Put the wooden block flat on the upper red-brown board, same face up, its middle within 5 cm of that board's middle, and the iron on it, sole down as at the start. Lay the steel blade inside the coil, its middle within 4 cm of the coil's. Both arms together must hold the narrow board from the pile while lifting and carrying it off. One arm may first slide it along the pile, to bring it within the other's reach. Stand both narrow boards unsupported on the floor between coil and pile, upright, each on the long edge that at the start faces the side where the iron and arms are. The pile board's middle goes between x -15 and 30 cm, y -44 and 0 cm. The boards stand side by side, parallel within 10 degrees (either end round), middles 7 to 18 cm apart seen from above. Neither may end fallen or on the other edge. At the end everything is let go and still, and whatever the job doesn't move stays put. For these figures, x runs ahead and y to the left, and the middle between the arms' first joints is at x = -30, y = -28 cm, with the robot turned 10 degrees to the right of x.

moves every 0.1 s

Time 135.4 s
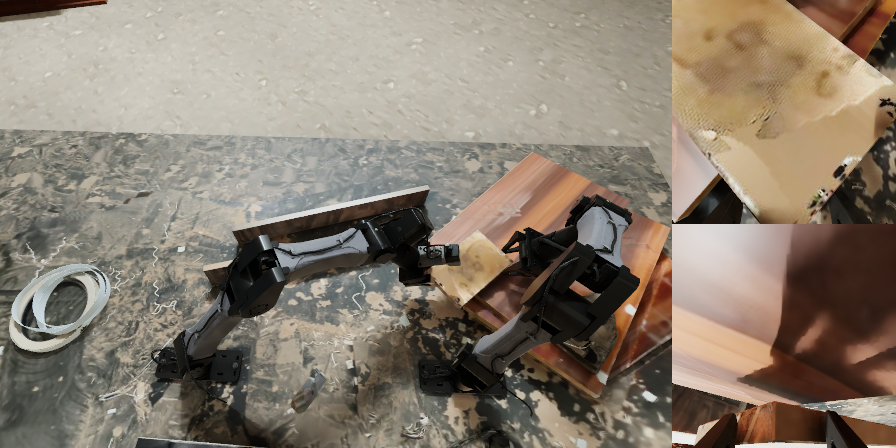C559 R606697339458590511480502402056 L562699332569572490485500401055

R500489480493503511500 L545457503504510480500
R500489480493502511500 L545458503503510481500
R498490481493502511500 L543460503503509481500
R495492481492501510500 L541461501503509482500
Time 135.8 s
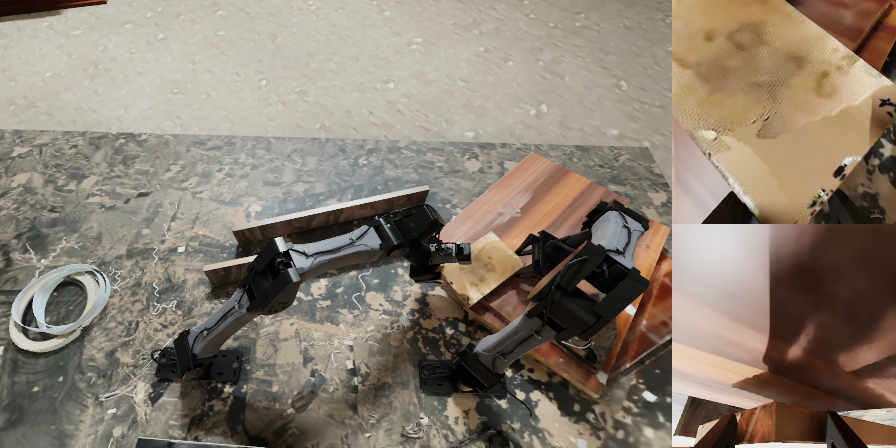C559 R614698338459590513474503404056 L570701334570570486479500402055

R490495481492500510500 L536464500503508483500
R487497483493500510500 L533466500503507483500
R482501483493499510500 L528470499503506482500
R479505483493498510500 L526471498504505482500
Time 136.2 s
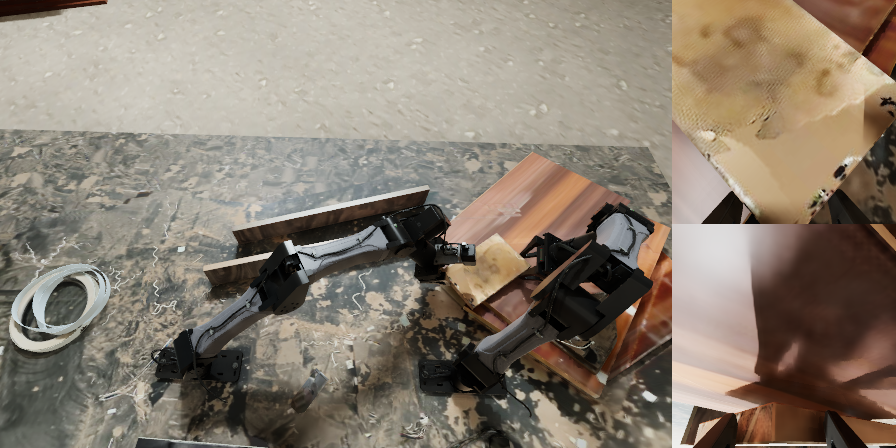C559 R616699337461591514472502404056 L573704334569571483477499403055

R482509485493498508500 L521476498503504484500
R488510487494498505500 L519482498502504486500
R497509491496498501500 L513487498501503490500
R504509493497498498500 L508491498500502494500
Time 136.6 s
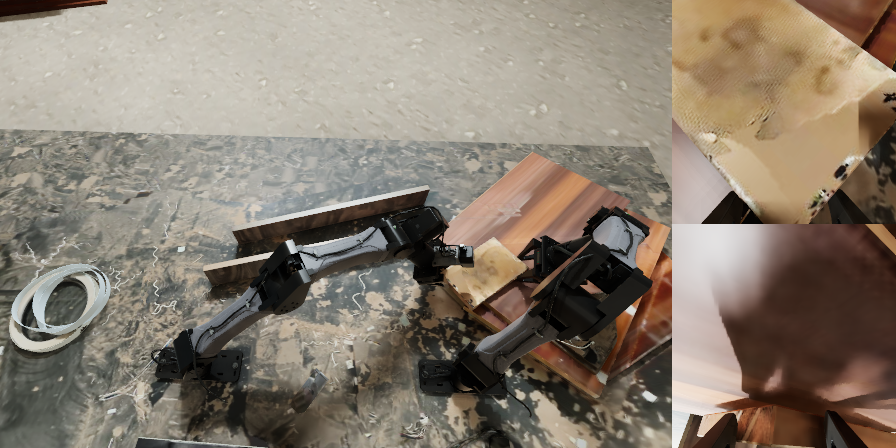C559 R616702337462591513472502404056 L572706334569570481476498403055

R506508494497498497500 L505495498500501496500
R506504494497498497519 L504494497500501496519
R505501494497498498519 L503492497500501496519
R506496494497498498519 L499488497500501496518
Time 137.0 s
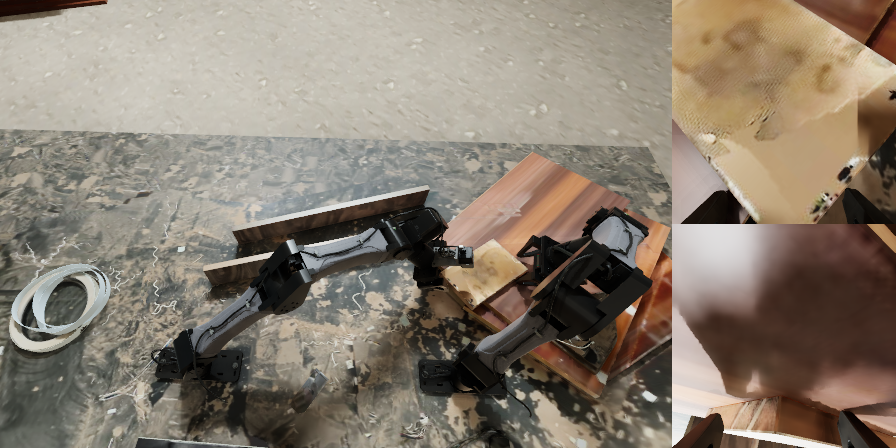C559 R617702337462592514472503404073 L573707334569569481475498403073

R507492492497498498509 L494485496499501497509
R507489492496498498505 L492484495499501498505
R507487492497498498500 L491483496
R506486493497497499500 L491481496
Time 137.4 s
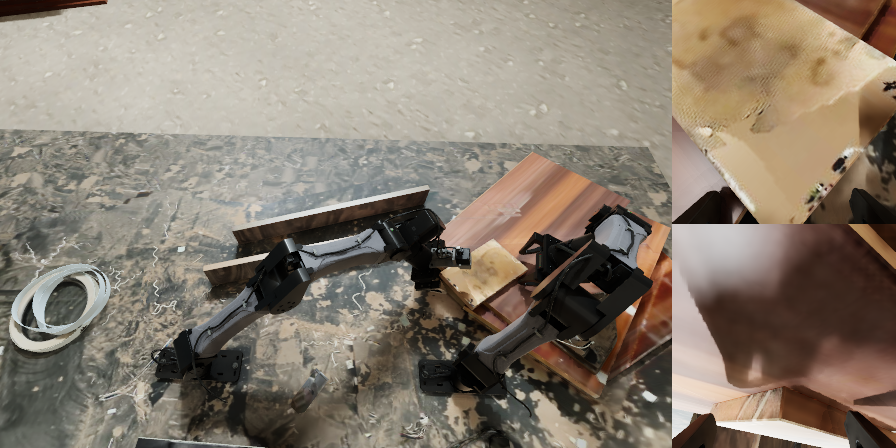C559 R617701338463592514472503404082 L571707334570569481475500403082

R505486492497497499500 L490480496
R504486492497497499500 L491479495
R504487491497498499500 L492478495
R503490491496498499500 L494478495
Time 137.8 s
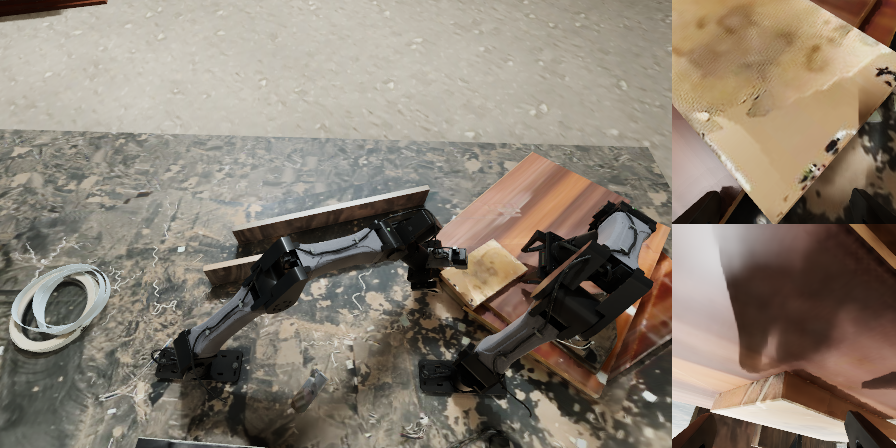C559 R618698338463592513473503404082 L569707334569570481475499403082

R504492491497498499500 L496478496498501497500
R504493492497498499500 L498478496498501497500
R504494492497498499500 L498478496499501497500
R504494493497498499500 L498478496499501497500
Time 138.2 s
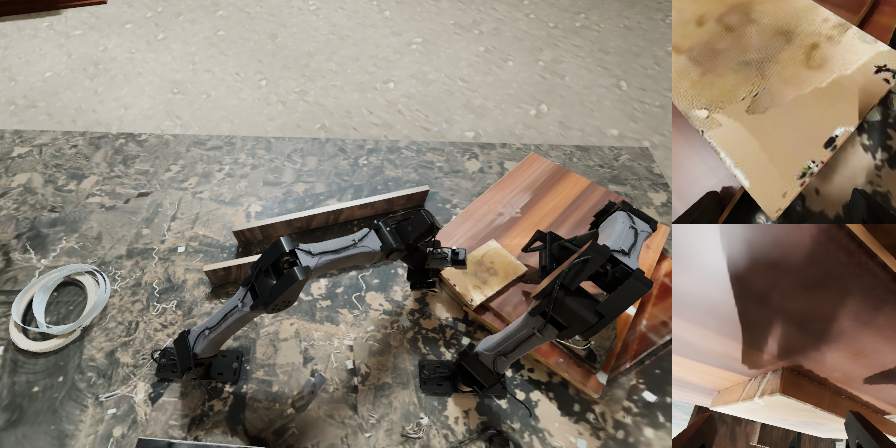C559 R618698337463592513473502404082 L569707334569570481475499403082

R505494493498498499500 L498478496498501497500
R505495493498498499500 L498478496498501497500
R505495493498498499500 L498477496499501497500
R505495493498498499500 L498478496499501497500
R505495493497498499500 L498478496498501497500
R505495493497498499500 L498478496498501497500
R505495493497498499500 L498477496499501497500
R504496493497498499500 L498478496499501497500
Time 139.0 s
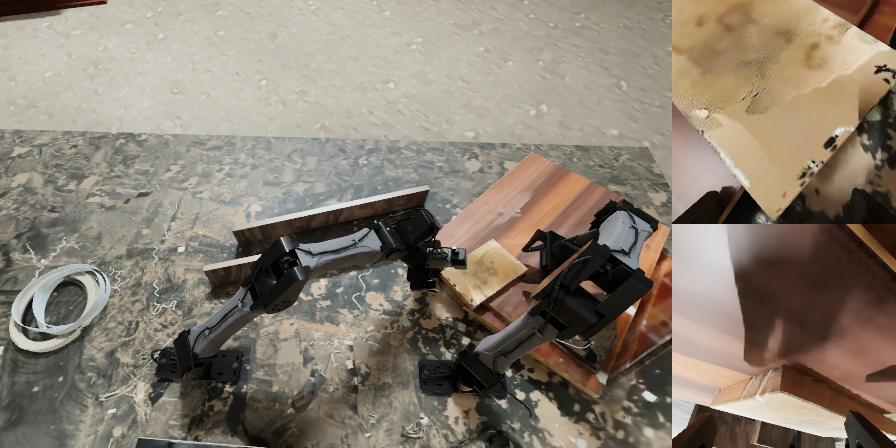C559 R618697337463592513473502404082 L569707334569570481475499403082

R504496493497498499500 L498478496498501497500
R504497493 L498478496498501497500
R503497494 L498478496499501497500
R503497494 L498478496499501497500
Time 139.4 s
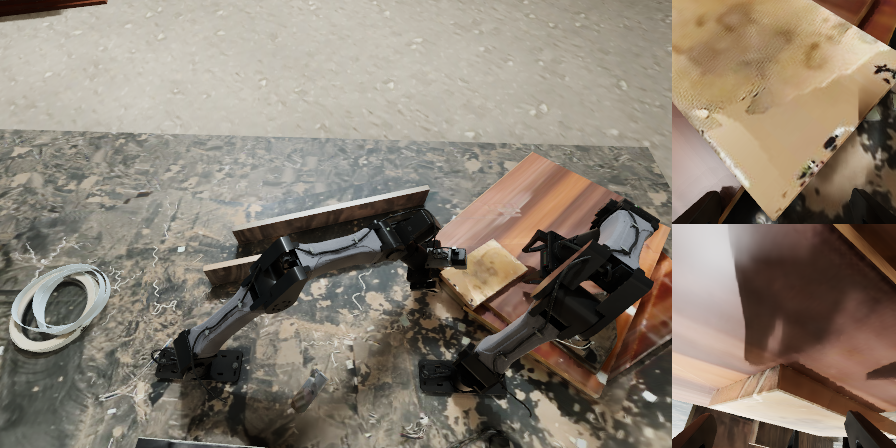C559 R618697337463592511474501404082 L569707334569570481475499403082

R503497495 L498478496498501497500
R503497495 L498478496498501497500
R504498495 L498478496499501497500
R504498495 L498478496499501497500
R504498495 L498478496498501497500
R504497495 L498478496498501497500
R503497495 L498478496498501497500
R503498496 L498478496499501497500
R502498496 L498478496499501497500
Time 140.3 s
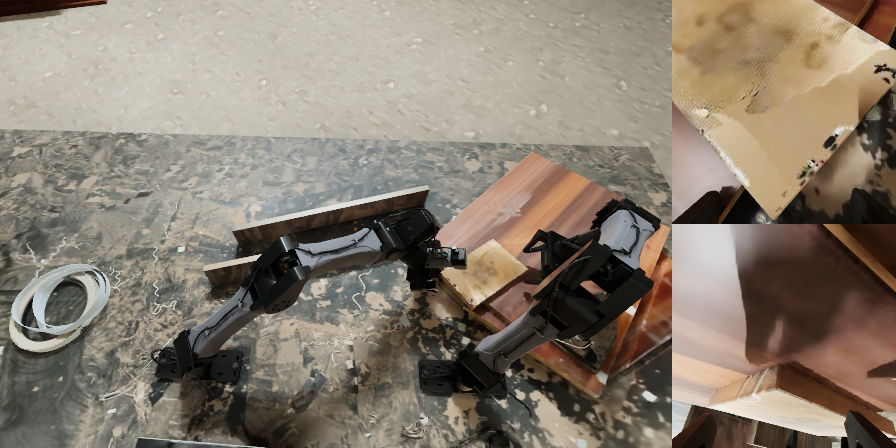C559 R618697337463592511474501403082 L569707334569570481475499403082

R502498496 L499478496499501497500
R502498496 L500478496499501497500
R502499496 L499478496499501497500
R503499496 L499478496499501497500
R502499497 L500478496499501497500
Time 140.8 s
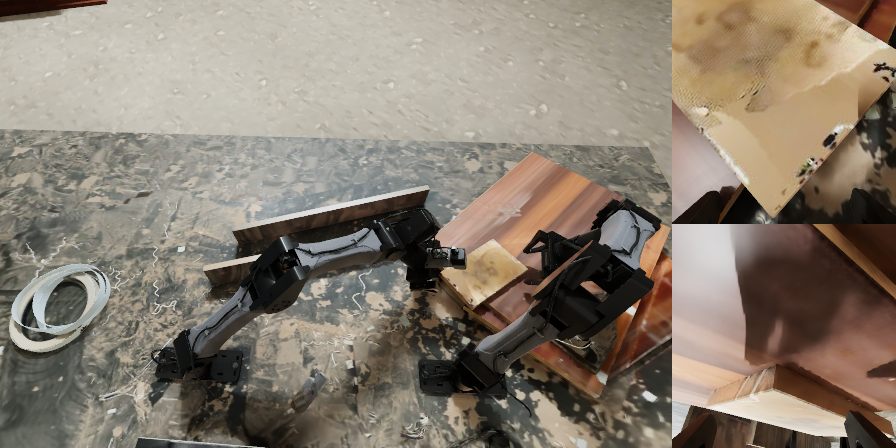C559 R618697336463592510474501403082 L568707334569570481475499403082

R502498498 L500478496499501497500
R502499498 L500478496499501497500
R502499498 L500478496499501497500
R501499498 L500478496499501497500
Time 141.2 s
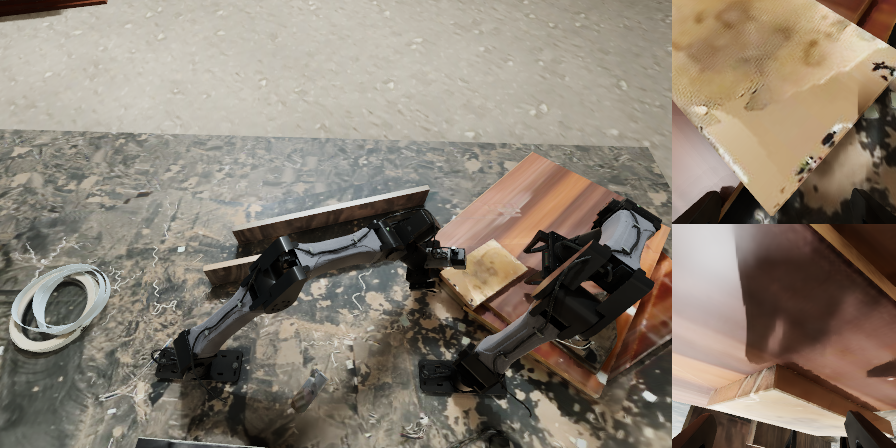C559 R618696336463592510475501403082 L568707333569570481475499403082

R501499498 L500478496499501496500
R501499498 L502480497499501496500
R501499498 L503484498500501496500
R501499498 L503491499
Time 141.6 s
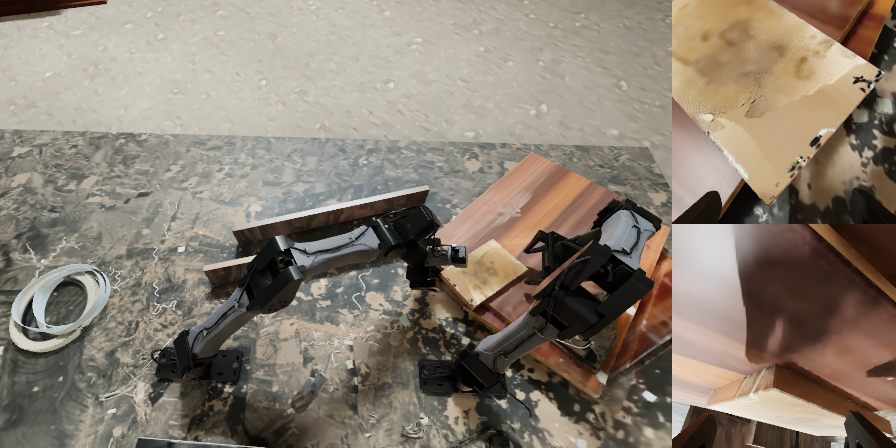C559 R618696336463592510475500403082 L568703333569569480474498403082

R501499498 L503495500
R501500499 L503495500
R501500499 L503494500
L503494500
L503494500
R501496499500496497500 L493488499
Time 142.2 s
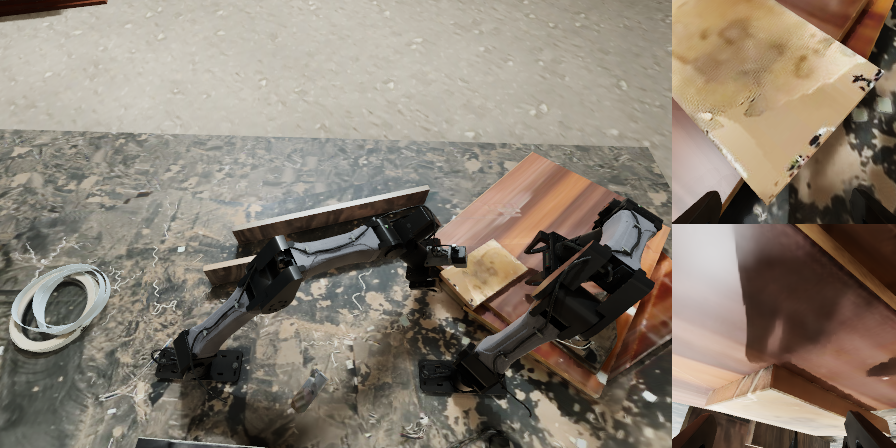C559 R619696336463593510475500403082 L567703332569570480474498403082

R502492497500492494500 L482482498500499498500
R500490497500489491500 L470477498500498499500
R496488498500487489500 L467471500501497497500
R491488498501487489500 L466473500501497498500
